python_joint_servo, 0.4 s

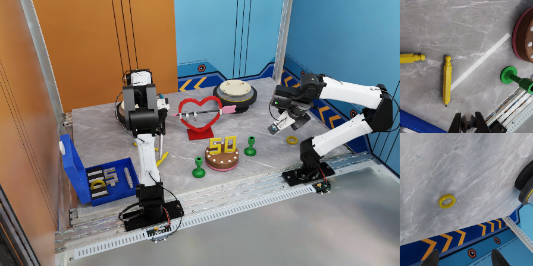R joints 59 44 52 -88 35 -51, 134 -270 174, 55 -19 -81, 81 35 47, 54. L joints -10 94 80 -78 19 28, 269 202 139, -10 -31 -95, -60 -74 30, 16. Camera -760 404 920, 75 -26 -60, -33 -94 0
right.servo_j([1.038, 0.761, 0.899, -1.541, 0.609, -0.886])
right.gripper.move(0.054)
left.servo_j([-0.183, 1.639, 1.394, -1.361, 0.328, 0.494])
left.gripper.move(0.016)

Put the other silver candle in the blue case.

right.servo_j([0.339, 0.667, 1.012, -1.534, 0.314, -0.711])
right.gripper.move(0.068)
left.servo_j([0.107, 1.754, 1.348, -1.484, 0.010, 0.235])
left.gripper.move(0.000)
